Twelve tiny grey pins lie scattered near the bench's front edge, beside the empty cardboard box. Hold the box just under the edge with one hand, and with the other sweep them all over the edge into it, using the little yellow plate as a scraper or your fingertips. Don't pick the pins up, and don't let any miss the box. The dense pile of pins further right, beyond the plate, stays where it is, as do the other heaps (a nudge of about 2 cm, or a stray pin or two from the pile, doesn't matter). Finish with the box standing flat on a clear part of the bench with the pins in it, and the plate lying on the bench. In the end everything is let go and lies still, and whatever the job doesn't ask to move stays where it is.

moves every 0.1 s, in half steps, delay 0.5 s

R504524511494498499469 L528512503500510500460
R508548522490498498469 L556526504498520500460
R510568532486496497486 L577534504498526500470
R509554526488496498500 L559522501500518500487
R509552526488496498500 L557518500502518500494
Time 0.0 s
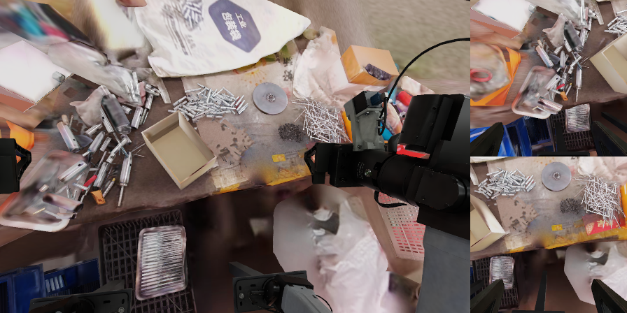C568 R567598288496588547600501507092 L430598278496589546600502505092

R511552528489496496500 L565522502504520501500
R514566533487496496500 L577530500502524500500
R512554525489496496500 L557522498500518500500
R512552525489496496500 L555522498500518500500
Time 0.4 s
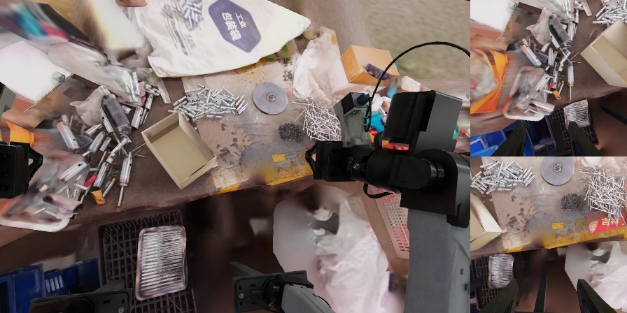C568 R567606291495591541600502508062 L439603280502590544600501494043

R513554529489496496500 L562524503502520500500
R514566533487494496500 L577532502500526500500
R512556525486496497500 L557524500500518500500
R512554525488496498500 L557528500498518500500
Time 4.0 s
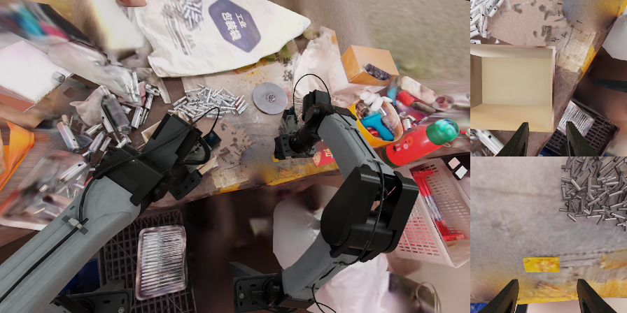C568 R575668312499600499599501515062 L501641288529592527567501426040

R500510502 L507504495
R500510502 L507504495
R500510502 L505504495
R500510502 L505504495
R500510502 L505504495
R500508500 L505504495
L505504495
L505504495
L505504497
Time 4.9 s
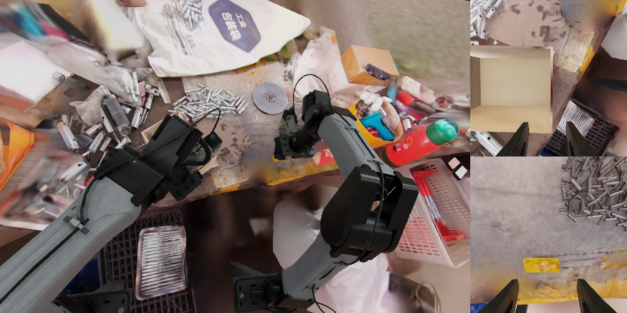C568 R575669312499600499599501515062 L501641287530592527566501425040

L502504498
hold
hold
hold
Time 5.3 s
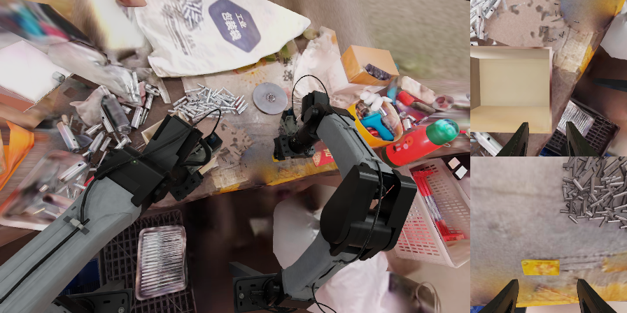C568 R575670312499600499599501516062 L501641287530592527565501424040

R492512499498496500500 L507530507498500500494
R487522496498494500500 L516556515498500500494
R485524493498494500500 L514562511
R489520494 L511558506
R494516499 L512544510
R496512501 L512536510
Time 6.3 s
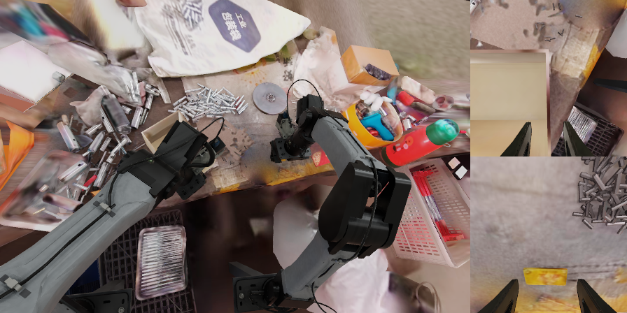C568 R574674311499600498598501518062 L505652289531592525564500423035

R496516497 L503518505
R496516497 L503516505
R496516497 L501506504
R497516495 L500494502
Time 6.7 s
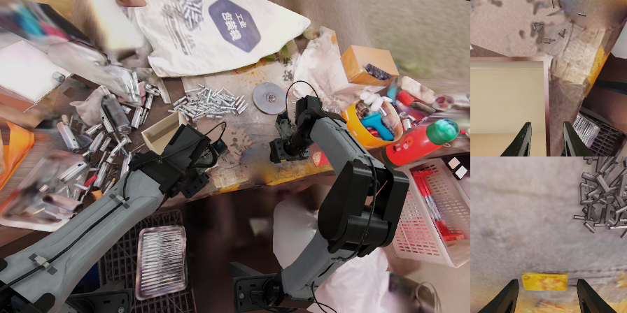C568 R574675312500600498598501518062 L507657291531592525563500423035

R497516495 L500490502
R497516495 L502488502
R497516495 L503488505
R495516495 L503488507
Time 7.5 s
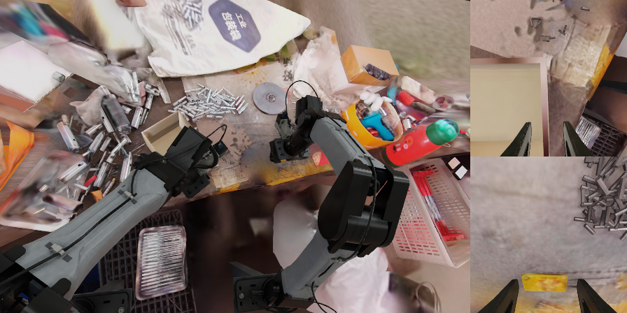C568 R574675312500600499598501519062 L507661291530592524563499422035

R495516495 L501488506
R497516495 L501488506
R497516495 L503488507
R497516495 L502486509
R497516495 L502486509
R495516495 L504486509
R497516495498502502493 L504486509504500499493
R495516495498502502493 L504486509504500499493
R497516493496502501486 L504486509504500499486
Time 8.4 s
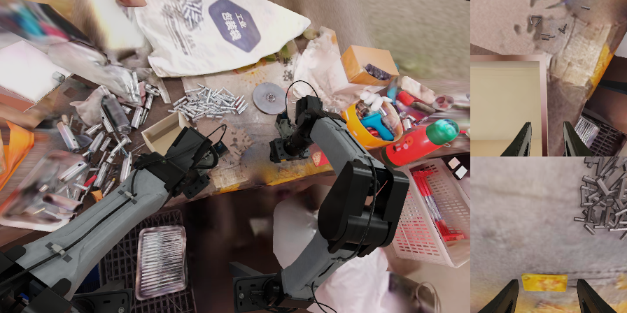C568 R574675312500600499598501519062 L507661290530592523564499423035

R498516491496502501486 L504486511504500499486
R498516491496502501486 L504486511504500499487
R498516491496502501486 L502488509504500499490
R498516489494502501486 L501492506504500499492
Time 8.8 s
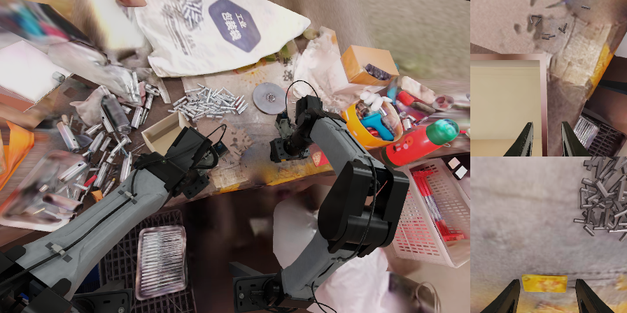C568 R574675312499600500598501519058 L507661290530593523564498423030

R498516489496502501493 L501492506504500499495
R498516491496502501493 L503492505
R498516489494502501493 L503492505
R498516489 L503492505
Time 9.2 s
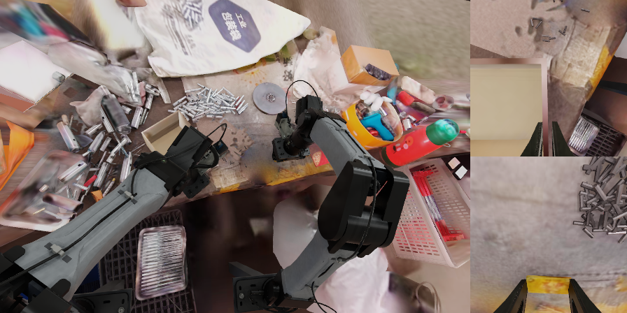C568 R574675313499600500598501519044 L507660291530592524564499423008

R498516491 L503462505
R498516491 L503432505
R498516491 L506406501503506496498
R498516491 L511384506509512494498
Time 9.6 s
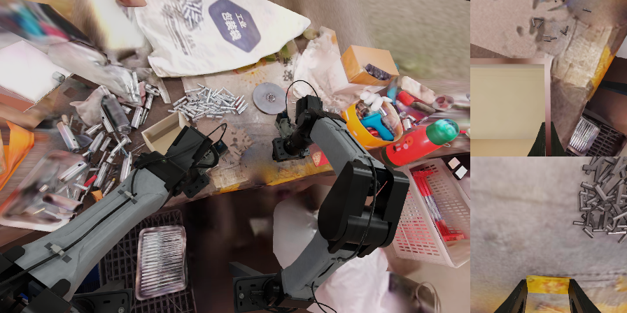C568 R574675313499600500598501519043 L507660291530592524564499424003

R498516491 L516366513516518489498
R498516491 L518376526523516486498
R498516491 L520394502527520487498
R498516491 L518418469524520490498
R498516491 L515434438520524491498
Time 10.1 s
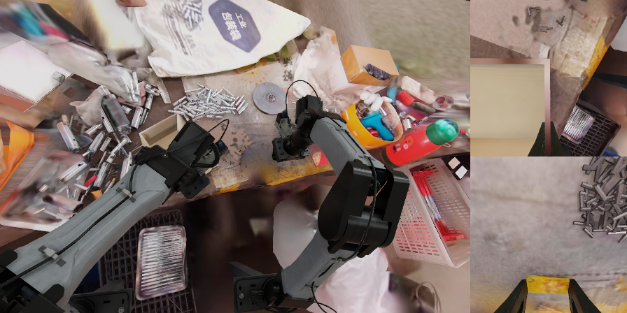C568 R574675313499600500598501519043 L506657288526595516564496423003

R498516491 L509450449516520493498
R498516491 L504466446513518496498
R498516491 L505476442513516496498
R498516491 L505478426513518496498
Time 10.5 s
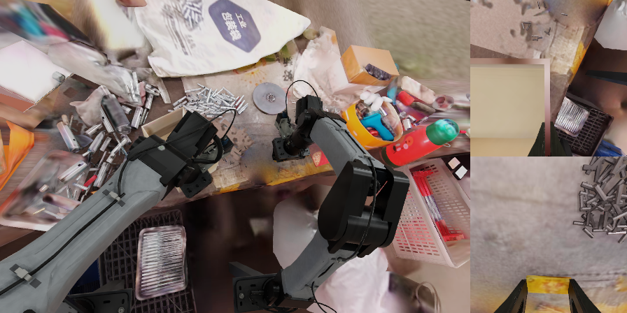C568 R574675313499600500598501519043 L507646286530594515559495419003

R498516491 L507472448515514495498
R498516491 L509470453518512493498
R498516491 L507474448516512493498
R498516491 L506478432513514494498
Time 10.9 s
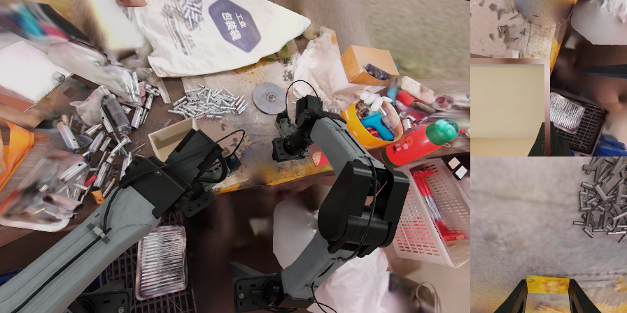C568 R574675313499600500598501519043 L510643275533593513550494414003

R498516491 L506478454513510494498
R498516491 L506478454513508494498
R498516491 L505482448515508495498
R498516491 L508484434513512494498
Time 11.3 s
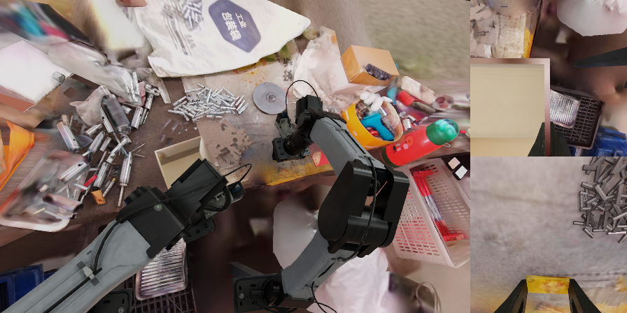C568 R574675313499600500598501519044 L511643262534593510542494409003

R498516491 L506480456513508494498
R498516491 L508482459513506494498
R498516491 L507486452515508495498
R498516491 L508490436513510494498
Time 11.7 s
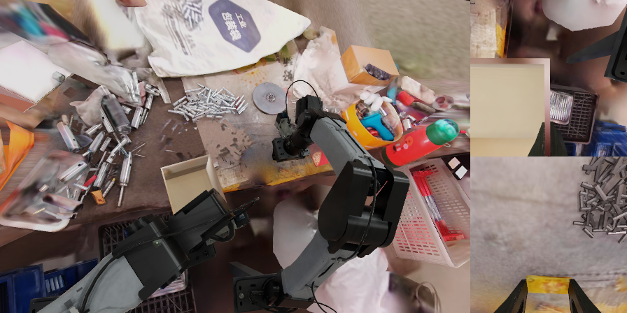C568 R574675313499600500598501519044 L513643250535593507534494406003

R498516491 L508486459512506492498
R498516491 L506510481512500492498
R498516491 L505538493514498492498
R498516491 L500558488513500494498
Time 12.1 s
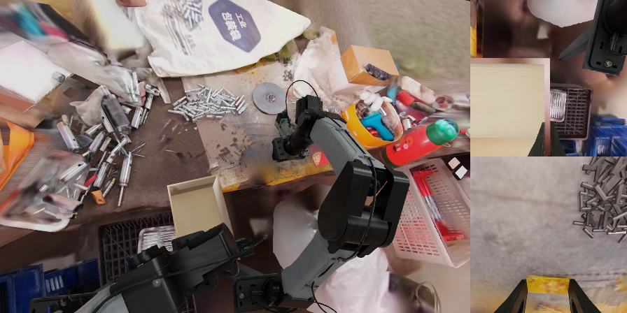C568 R574675313499600500598501519044 L514644238536593504526494404003

R498510491 L497568495511500498498
R498506491 L498570510511498498498
R498500491 L499574518513496498498
R498500491 L495558517512496500498
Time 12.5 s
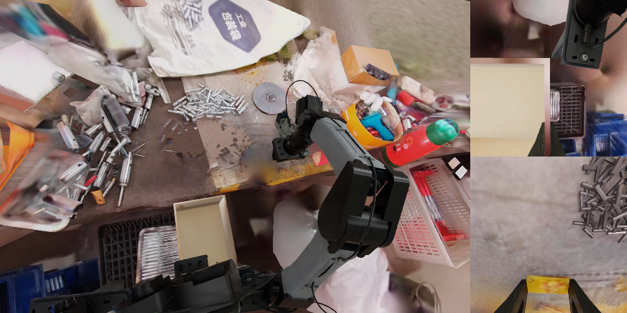C568 R574675313499600500598501519044 L516646228537593502520494402003

R497494495 L493560515512498502498
R499488496 L501564518512498500498
R498484498 L501576516510498500498
R497484504 L491562515509498504498
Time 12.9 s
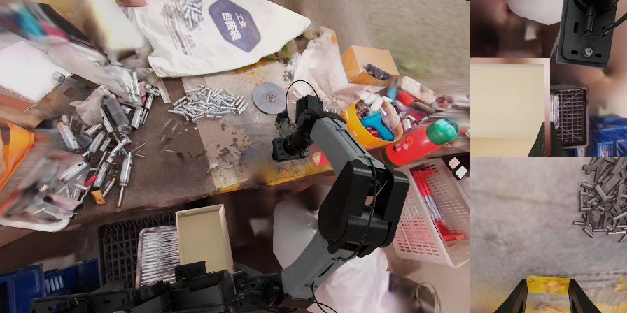C568 R574675313499600500598501519044 L516659225540592502518494402003

R499470508 L489564514509498504498
R500456510504504501490 L499566516510500500498
R501444516508506499490 L501576516510500500498
R501444527513506498490 L491560515509500504498
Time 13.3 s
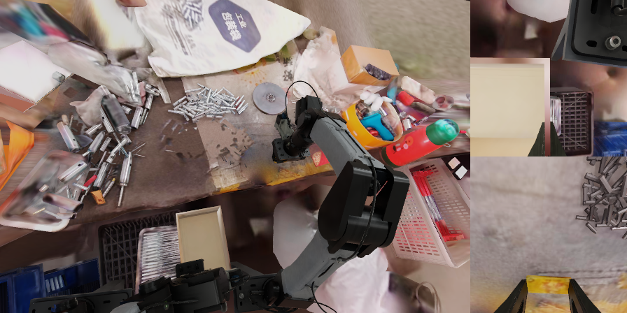C568 R574675311499600498598501519044 L516671225540591503519495402003

R483430538514512499490 L491562515509500504498
R465414548514518499490 L505566517510500500498
R465418548516516499490 L505554517510500500498
R451438554516518499490 L506540523509500504498
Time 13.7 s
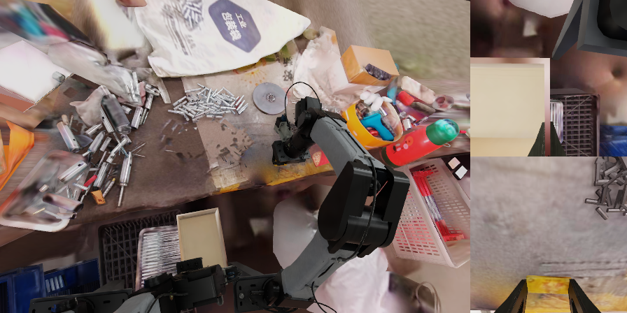C568 R573674309498600493598503519043 L517683225541591503520495402003

R442456552514520501490 L522526535512500500498
R426464560512522500490 L540522546513500496498
R443478544508518499490 L543508544513500494498
R444488541506520501490 L551494556514500492498
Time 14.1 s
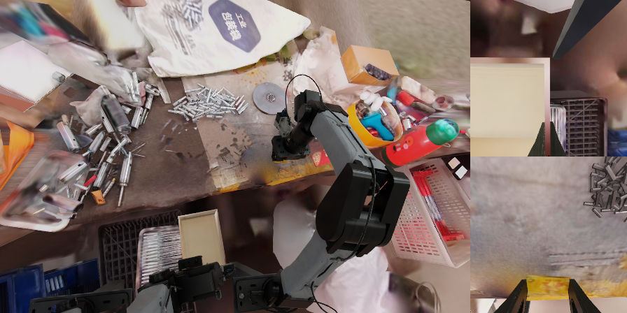C568 R570668311499600493599502516043 L517694225540592503520495402003

R441486546506522501490 L556486563514502492498
R429482556508522501490 L562482572513502494498
R443482544508518501490 L548484560511502494498
R459510533506516501490 L550484560511504494498
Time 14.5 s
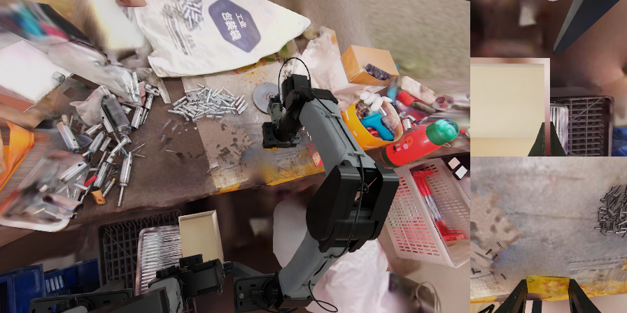C568 R561663318499600498599501511043 L518701226536593502520495402003

R470536529506516501490 L554486563511504496498
R471552527504514501490 L558484570511504494498
R474534518502510500490 L569478578512504492498
R484512507500508500490 L574474583512504492498
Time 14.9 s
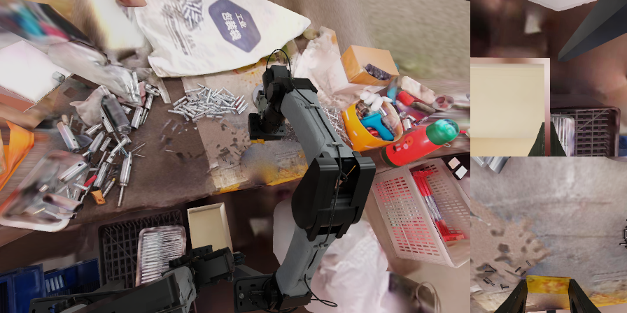C568 R551664324500600499600501505043 L525701233538592504521496402003

R495494507504506501490 L568478573512504492498
R498488510504506501490 L562478570512504492498
R499490508504506501490 L554478563511504494498
R499488508504506501490 L548480560511502494498
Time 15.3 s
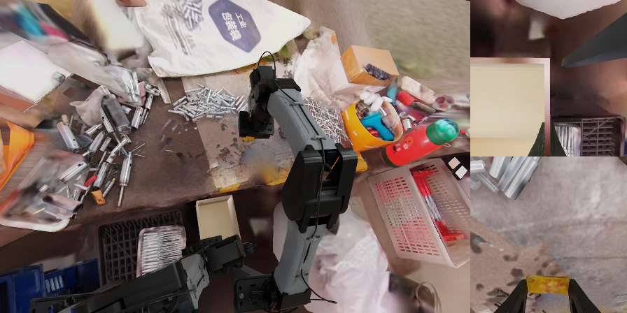C568 R546671327500600500600500500043 L532700239538593504520496402003

R499490506 L544478557512502492498
R499490506 L539478554512502492498
R499490506 L530480546511502494498
R499490506 L518486534509502496498
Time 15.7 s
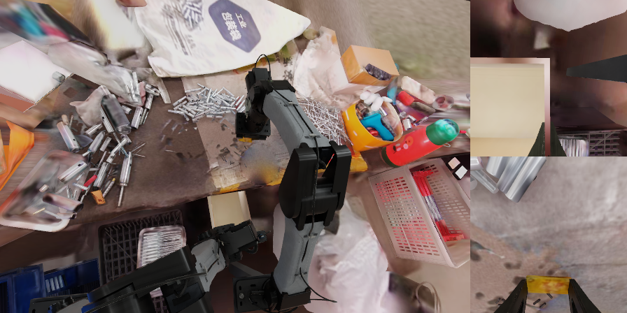C568 R545673327500600499600500499043 L541699247539592504520496402003

R499488506 L510490524509502498498
R499490506 L505492519507502497498
R499490506 L503494517507500497498
R499490506 L499496514506500499498
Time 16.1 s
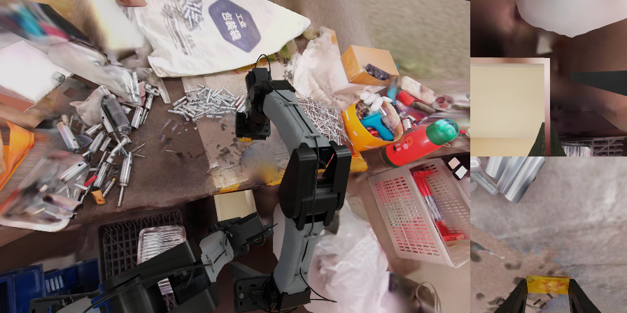C568 R545673327500600499600500498043 L546699252539592505520497402003

R499490506 L498498512506500499498
R499490506 L498496512
R499490506 L498496512
R499490506 L497496514
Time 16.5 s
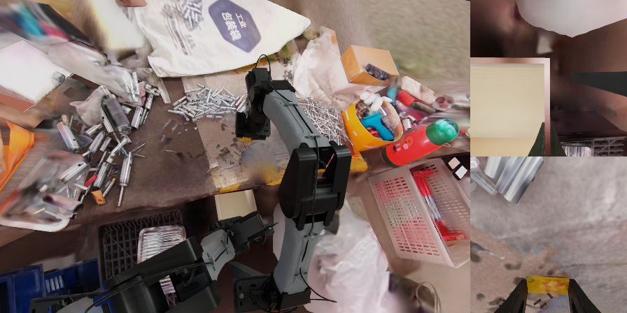C568 R545673327500600499600500497043 L546699252539592504520497402003

R499490506 L497496514506500499498
R499490506 L497496514506500499498
R499490506 L497496514506500499498
R499490506 L497496514506500499498
R499490506 L498496512506500499498
R499492504 L500496512506500499498
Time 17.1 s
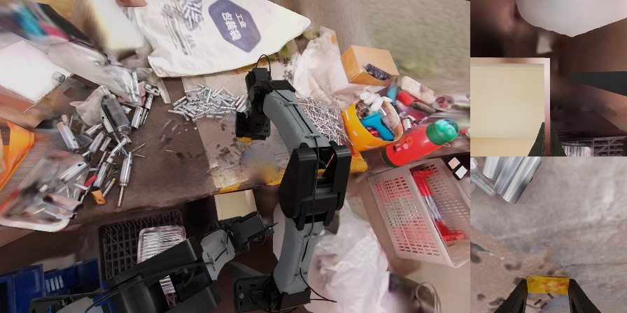C568 R545673327500600499600500496043 L546699252539592504519496402003

R500494502 L501494514506500499498
R500494502 L501494514506500499498
R500494502 L503494515506500499498
R500494502 L501494514506500499498
R500494502 L503494515506500499498
R500494500 L503494515506500499498
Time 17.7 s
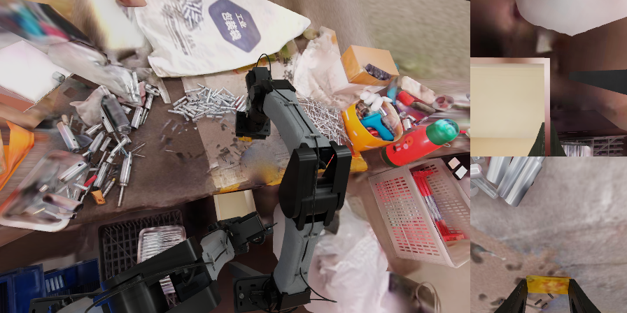C568 R545672328499600500600501496043 L545700251538592504519496402003

R500496500 L503494515506500499498
R500496500 L503494515506500499498
R500496500 L503494515506500499498
R500496500 L504494513506500499498
R500496500 L504494513
R500496500 L504494511
R500496500 L504494509
R500496500 L504494509
R500496500 L504494509
R500496500 L505494507
R500496500 L505494507
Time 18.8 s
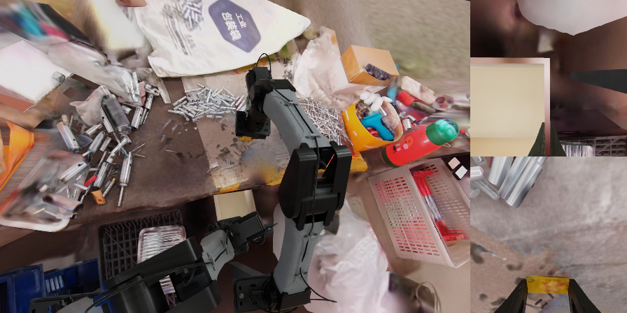C568 R545672328499600500600501496043 L545700252538592505519498402003

L505494505
R500496500 L505494505
L505494505
L505494505
L505494505
L505494505
L505494505
L505494505
L506494503
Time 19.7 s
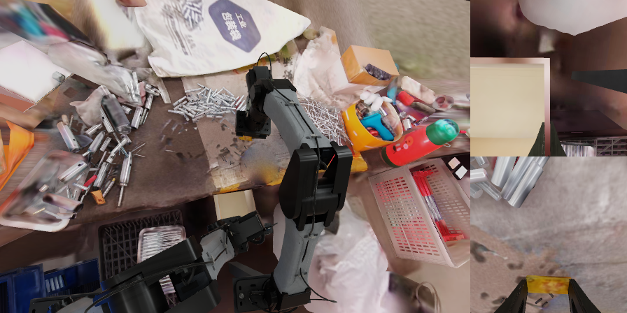C568 R545672328499600501600501496043 L545700253538592506519498402003

L506494503
L506494503
L506494503
R498514502498496500490 L506494503
R495526503498492500490 L506494503
R493536505500488500490 L506494503
R491548504498486500490 L506494501
R492548486494488499490 L506494501
R496548469490492498490 L506494501
R498546455488494498490 L506494501
R498532457492496499490 L506494501
R496524455492496499490 L506494501
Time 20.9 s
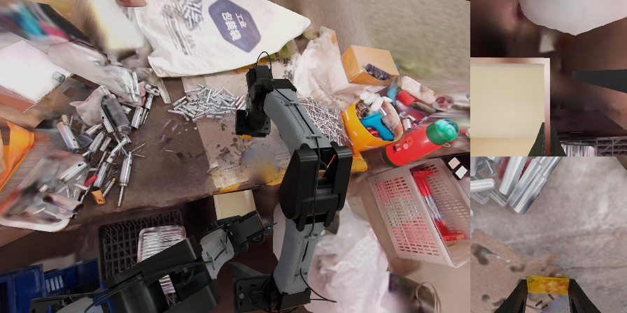C568 R544672330499600504600501498043 L545700253538592506519499402003

R496524453492496499490 L504496501
R496524455492498499490 L502496500
R496524455492498499490
R498522455494498499490
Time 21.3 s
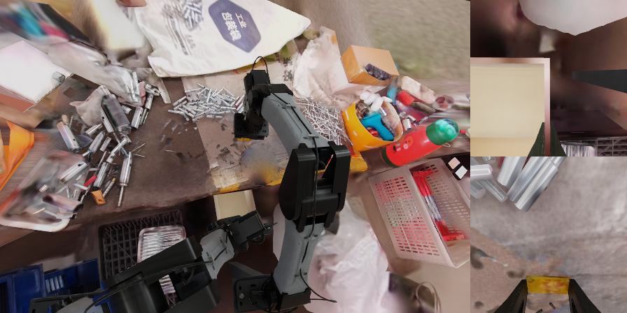C568 R544675328499600504600501501043 L545700253538592506519499402003

R498522453494498499490
R498522453492500501490
R496522453492500501490
R496522455494500501490
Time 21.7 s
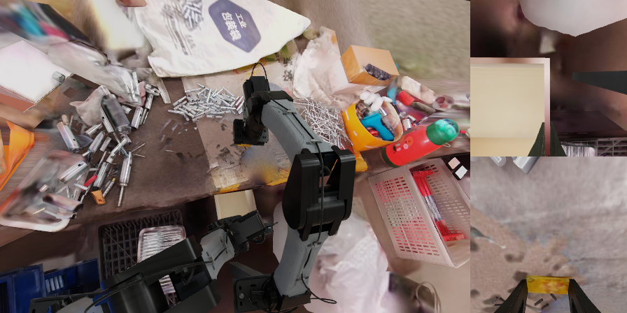C568 R543675323499600503600501502043 L545699253538592507519499402003

R496522455494500499490
R494522454492500499490
R496522455492500501490
R498522455494502499490
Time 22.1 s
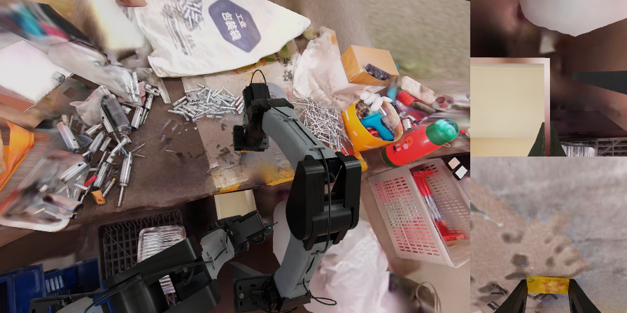C568 R543675318499600503600501503043 L545699253538592507519499402003

R498520453494502499490
R497520451492502499490
R498520453492500499490
R498520455494500499490
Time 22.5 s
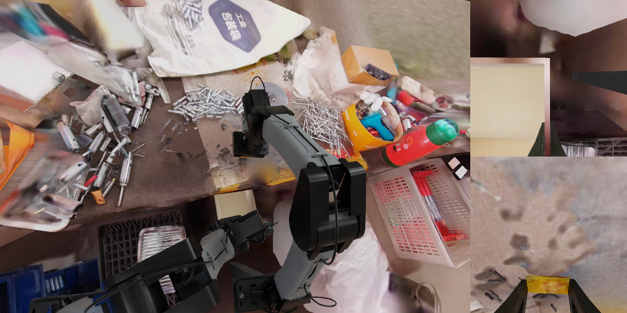C568 R543675313499600503600501504043 L545699253538592507519499402003

R498520455
R498520455494502499490
R498520455494502499490
R500520455494502499490
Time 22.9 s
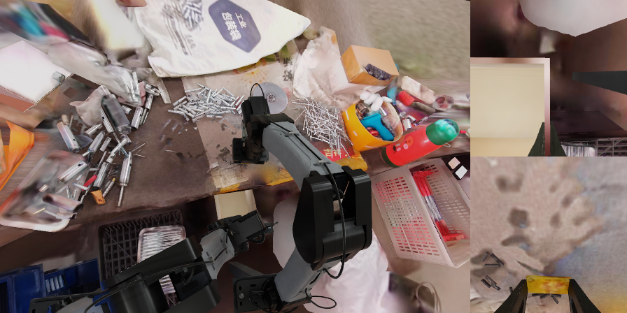C568 R543675308499600503600501503043 L545699253538592507519499402003

R500518455494502499490
R500518455494502499490
R498518455494500499490
R498518455494500499490
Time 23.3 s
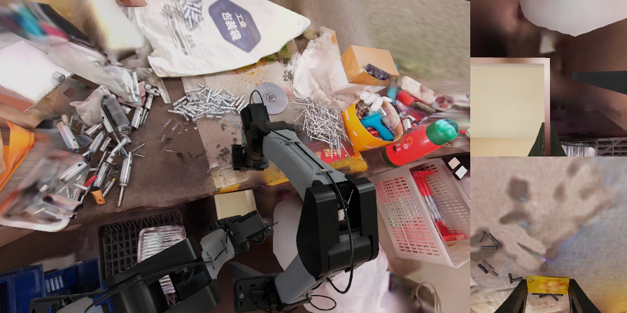C568 R542675304499600503600501503043 L545699253538592507519499402003

R500518455494500499490
R500518457494496499490
R500518457494492499490
R500518457494488499490
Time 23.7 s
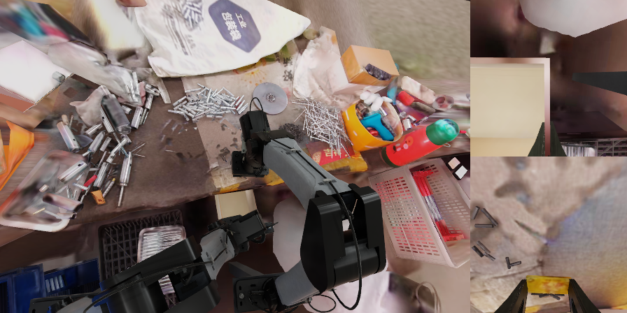C568 R542675299499600503600501503043 L545699253539592507519499402003

R500518455494486499490
R498518455494484499490
R498518455494484499490
R500514457494484499490
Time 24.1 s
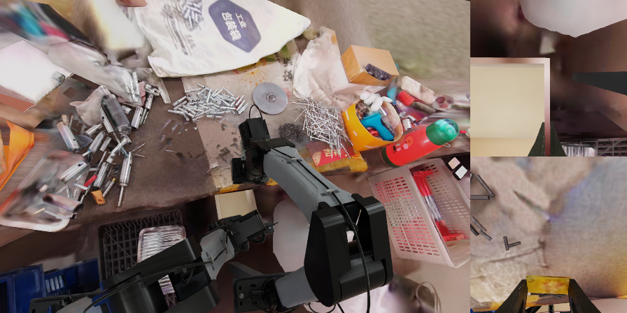C568 R542675294499600503600501504043 L545699253539592507519499402003

R500512457494486499490
R499502459496488499490
R499494461496492499490
R500482467494494499490
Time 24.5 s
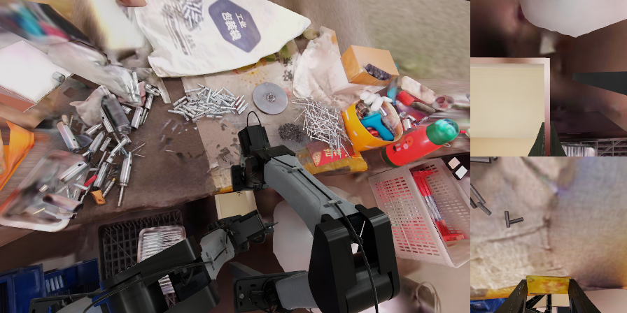C568 R542675289499600503600500509043 L545699253539592507519499402003

R501476472492496499490
R501488482494498499490
R496496497
R495502503
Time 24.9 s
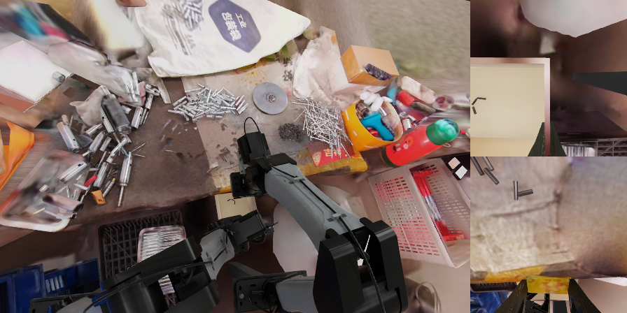C568 R541673285499600504599500515043 L545699253539592507519499402003

R496504501
R496504501
R496504501
R496504501
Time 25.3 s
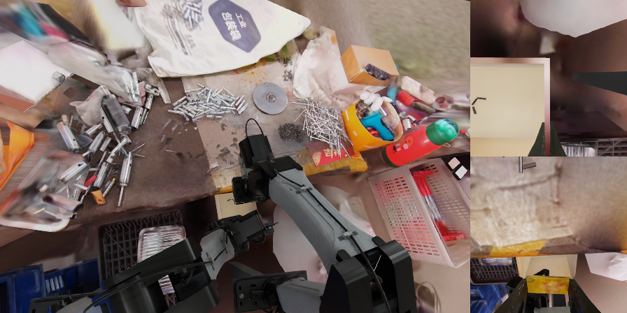C568 R542669280500600501599500515043 L545699253539592507519499402003

R496504501
R498504502
R498504502
R498504502
R498504502
R498504502
R492488521500494500490
R489474537498490500490
R479480559500486502490
R471496570498484502490
R469510572496484499490
R477512549496486499490
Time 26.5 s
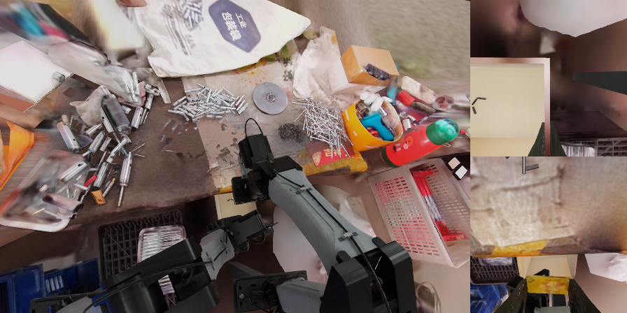C568 R542669281500600501599500516043 L545699253538592507519499402003

R477510551496486499490
R473508558496486499490
R466512573498484500490
R475514548496486499490
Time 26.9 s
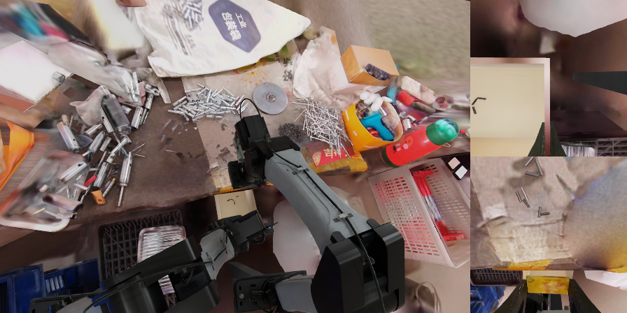C568 R538665292499600503598500522043 L545699253538592507519499402003

R477514551496486499490
R473512558496486499490
R466516573498484500490
R475518550496486499490
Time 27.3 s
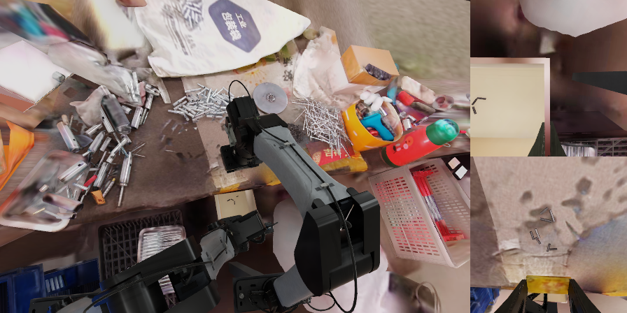C568 R533665303499600502596500528043 L545699253538592507519499402003

R477526551496486499490
R473532556496486499490
R473536556498486500490
R485552528496490499490
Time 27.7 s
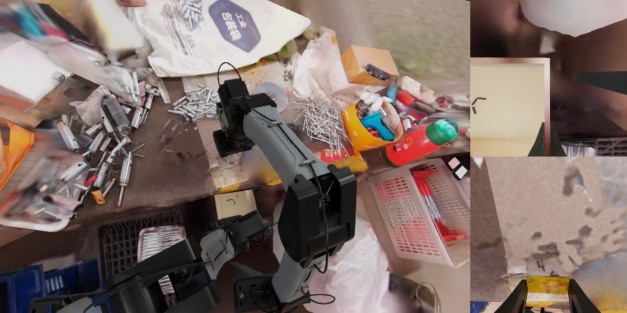C568 R528665314499600502594500534043 L545699253538592507519499402003

R495560505494494499490
R504560491494496499490
R507560483494498499490
R516552466490498498490
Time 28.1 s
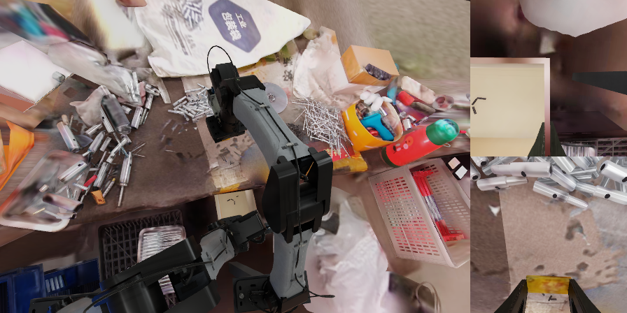C568 R524667325499600503591500540043 L545699253538592507519499402003

R521538461488498498490
R524522460490498498490
R527522454490498498490
R527522450490500498490
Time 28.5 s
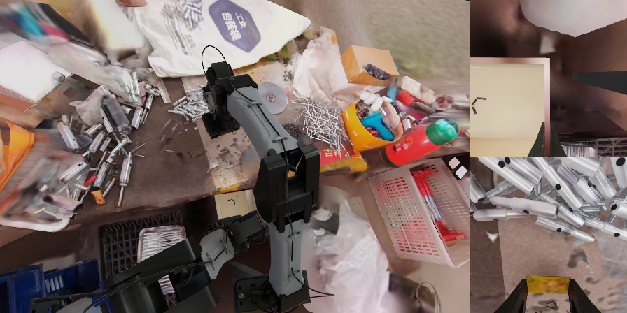C568 R522672329498600505590499543043 L545699253538592507519499402003

R528522448490500498490
R528522448490500498490
R528522448490500498490
R527522450490500498490
